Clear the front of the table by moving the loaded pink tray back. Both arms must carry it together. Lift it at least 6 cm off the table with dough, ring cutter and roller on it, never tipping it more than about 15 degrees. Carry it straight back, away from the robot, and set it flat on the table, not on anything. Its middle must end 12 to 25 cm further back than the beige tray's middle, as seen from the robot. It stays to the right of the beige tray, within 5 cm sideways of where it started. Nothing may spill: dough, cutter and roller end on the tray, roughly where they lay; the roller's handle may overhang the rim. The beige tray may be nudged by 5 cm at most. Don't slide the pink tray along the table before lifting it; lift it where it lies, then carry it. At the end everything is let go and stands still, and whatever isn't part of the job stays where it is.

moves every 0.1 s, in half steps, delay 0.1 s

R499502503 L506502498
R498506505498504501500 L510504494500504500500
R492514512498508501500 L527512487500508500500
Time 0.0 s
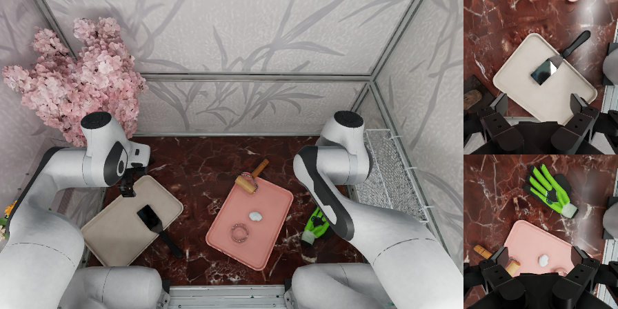C558 R578708352499600499503499400085e582623235 L425709349499600499504499400085e430624232

R487522521496512502500 L545518477500512500500
R479536533494516500492 L569530463500516500492
R472548542492518501492 L585540450501516497492
R463562552490518502489 L604550437501516497489
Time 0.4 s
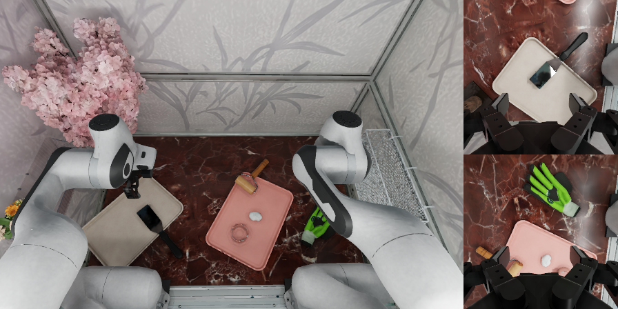C558 R577711354499600499498499400077e582622239 L432711347499600497497497400077e429624230

R460572560488518503494 L617558428504514498494
R455582569488520503489 L631568420504514498489
R453588576488520503493 L640576414506514500493
R452596576488520503488 L643582412506514500488
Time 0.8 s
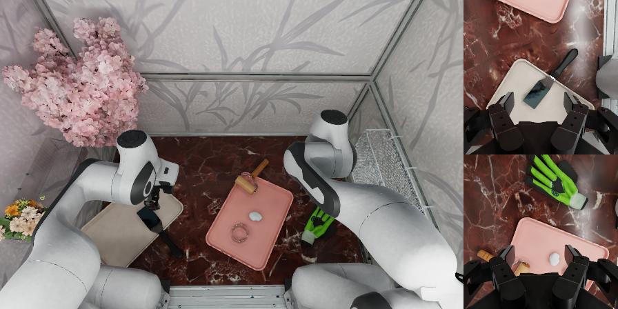C558 R572720362498600496490496401064e581618252 L452719337500600497488497401064e426627226

R450600577488520503492 L643584411504512500492
R451602575488520503488 L640588414504512498488
R451604575488520503493 L638590415502512499493
R453606569488520503489 L634594421502512499489
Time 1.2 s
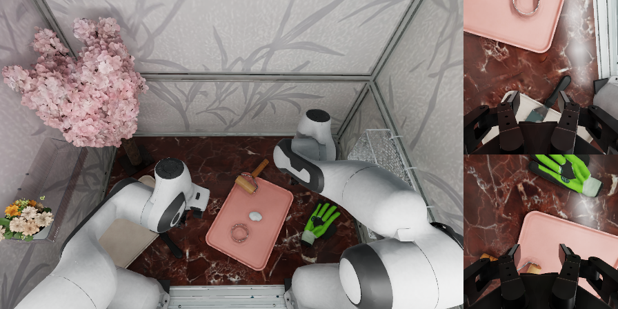C558 R567733371497600492482492402048e580616271 L474730325500600500480500402049e422627226

R456606566488520503493 L631598424500512500493
R459604558490520502490 L621600431498512501490
R461602553491520504494 L613602434496512500494
R465594545491520504495 L601600441494512500495
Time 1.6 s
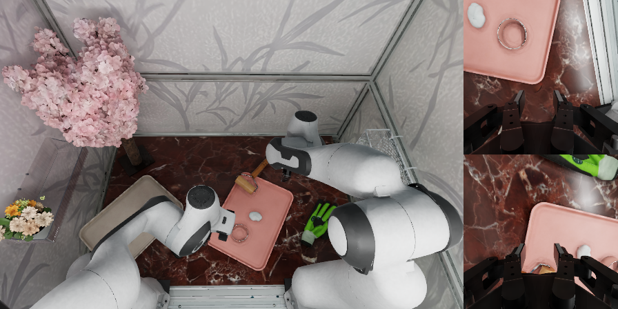C558 R563747379496599489474488404036e579618288 L492743315500600503472503404036e425623235

R466590538491520504500 L596596445494512500500
R470580532491520504500 L586590451491512499500
R472576527491520504500 L579586456491514499500
R476566521491520504500 L562580466494514500500
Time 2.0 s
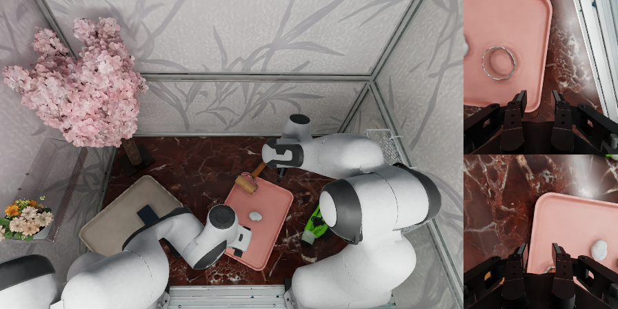C558 R560758383494599486467484407035e578621300 L504755308500600502464502407035e434618249

R479560517493520503500 L550576475494514500500
R482552514492518501500 L536566483494512500500
R484546513494518500500 L528558489494510500500
R485536511494514502500 L520544492496506500500
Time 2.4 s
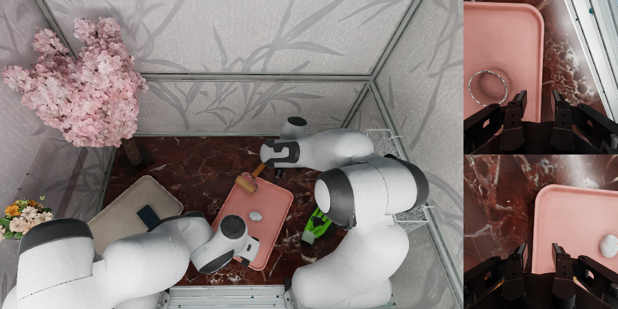C558 R559764384492598483460481410035e578624307 L509764305500600502457501410035e442617262

R487528510496512502500 L515534494
R488522507496510502500 L511522495
R490516506498508501500 L507514497
R492514506498506501500 L507508497
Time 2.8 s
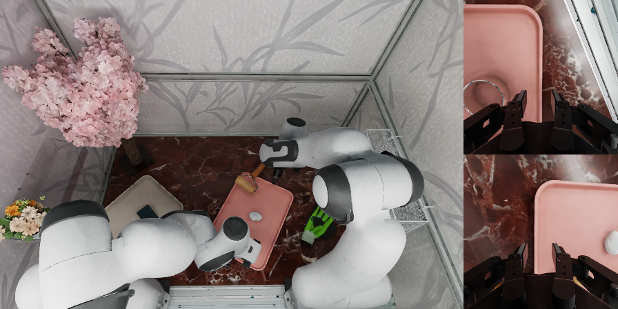C558 R558766384491598482458480412035e578625309 L510767305500600501456500410035e446617269

R492512506 L506506498
R491512504 L504506498
R493512503 L503506497
R494510502 L501504497
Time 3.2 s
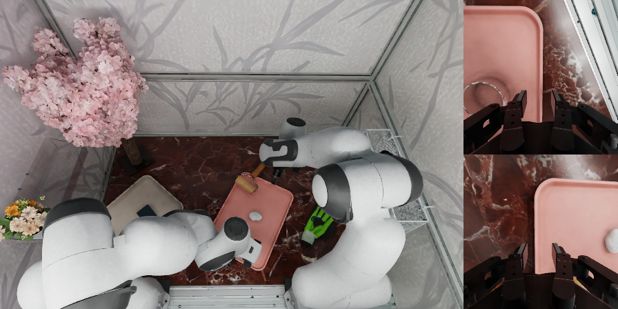C558 R558767385491598482456479412035e578626310 L511767305500600500456501410035e446617270

R497506503
hold
hold
hold
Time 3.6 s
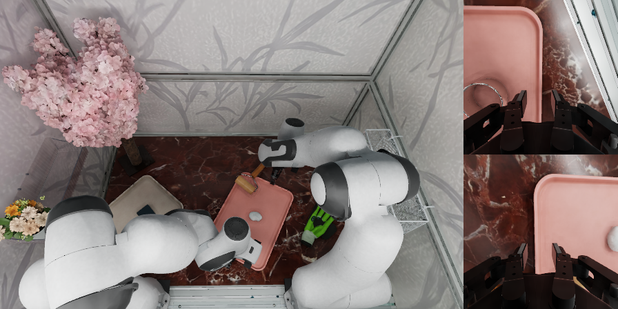C558 R557768385491598481456479413035e577627311 L511768304500600500456500410035e447617271

hold
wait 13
R500506496 L500508500
R502516495 L500518500
R502528495 L500530500
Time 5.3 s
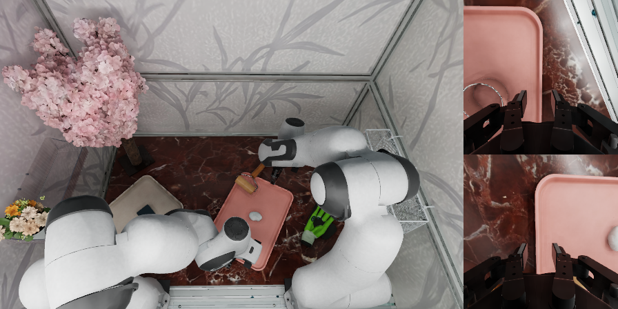C558 R557768385491598481456479413035e577627312 L511768305500600501456501410035e447617272

R502538495 L499540498
R501542497 L498542496
R499542498 L498542494493500499500
R498540501 L500538496493500499500
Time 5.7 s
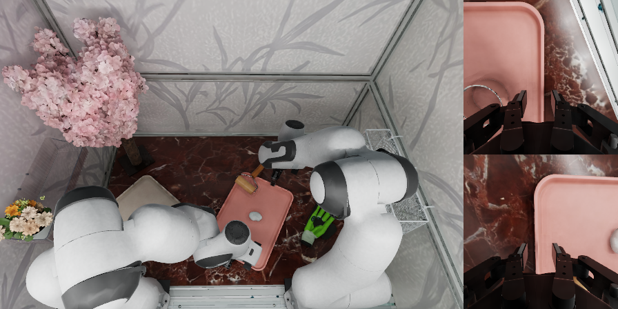C558 R558771384491598481455479413035e577628313 L511772305500600502455502411035e449618278

R498536501 L501534497495498498500
R498534501 L506530498
R498532501501498502492 L507528497496498500492
R497532499501498502492 L508526494496500500492
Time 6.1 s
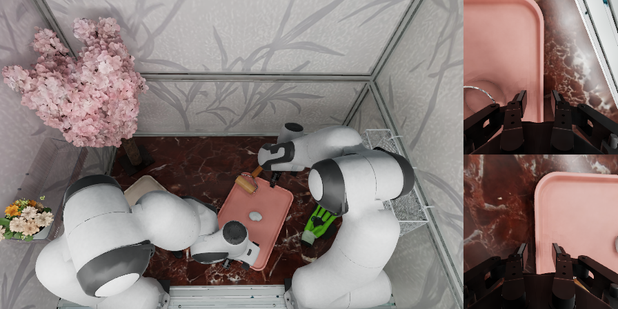C558 R557774384491598481455479413032e577629315 L510776305500600502455502411032e450620285

R497526499 L508520494
R497522499 L507516495
R496518500 L507512495
R496514502 L506510498
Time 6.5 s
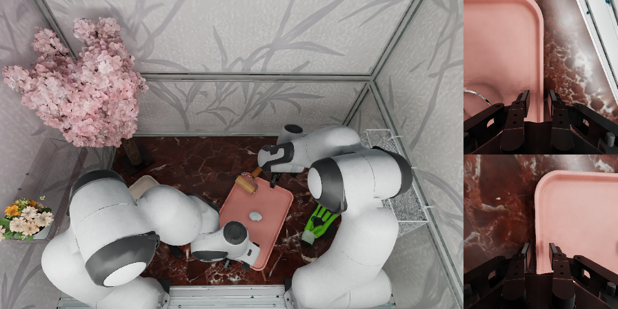C558 R558776384491598481455479413027e577630316 L510777305500600501455501411027e451621287

R496514502 L506508498
R498514501 L503508497
R498510501 L503508497
R498506501 L503506497
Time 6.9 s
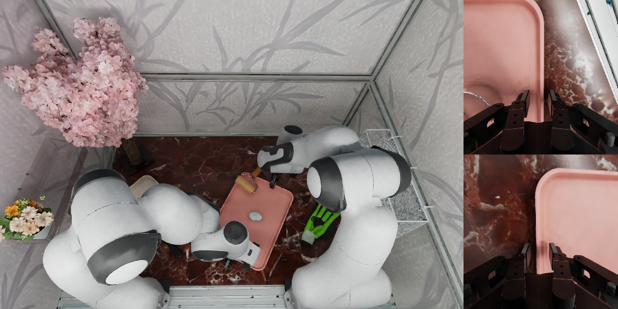C558 R557778384490598481456479413027e577630317 L511778305500600501455501411027e452621288

L502504499
hold
R499496503
hold
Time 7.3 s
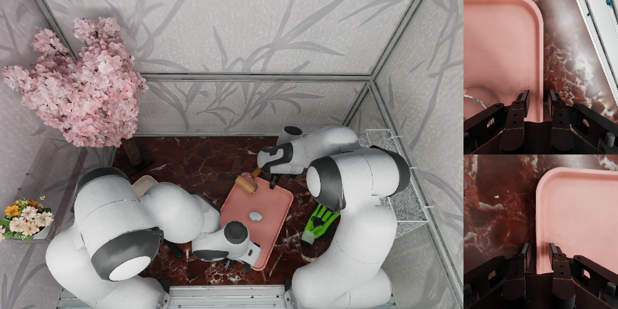C558 R557778384490598481456479413027e577631317 L511778305500600500455500411027e452622289

hold
hold
hold
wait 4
R498500496500500500487 L500498500500500500487
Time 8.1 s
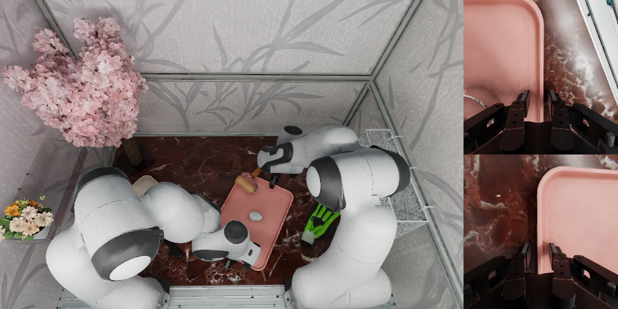C558 R557778384490598482456479413027e577631317 L511778305500600500455500411027e452622290

R498500496500500500487 L500498500500500500487
R498500496500500500477 L500498500500500500477
R500500496500500500486 L500500500500500500486
R500500496499500498488 L500500500500500500488
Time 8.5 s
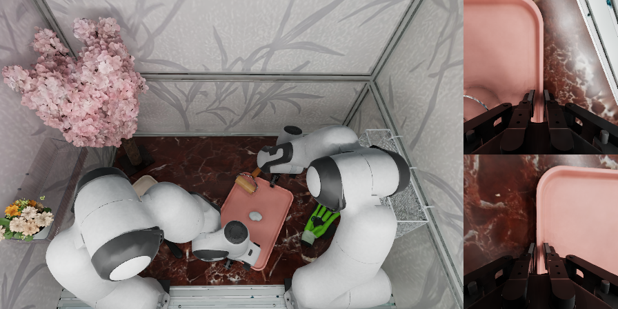C558 R557778384490598482456479413009e577631317 L511778305500600500455500411011e452622290

R500500496499500498491 L498500501500500500489
R500500496499500498491 L498500501500500500489
R500500496499500498491 L498500501500500500489
R500500496
R500500496
R500500496
R500500496
R500500496
R500500496
R500500496
R500500496
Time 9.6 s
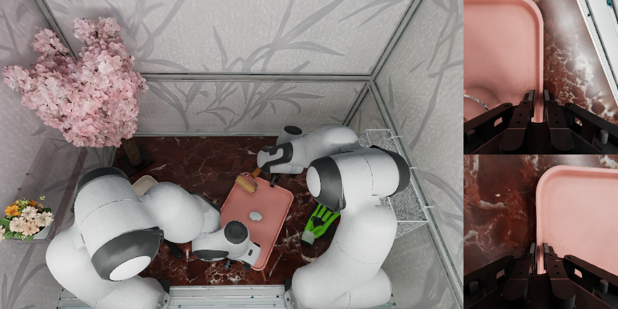C558 R557778384490598482456479413009e577631317 L511778305500600500455500411011e452622290

R500500496
R500500496
R500500496
R500498496 L498496501
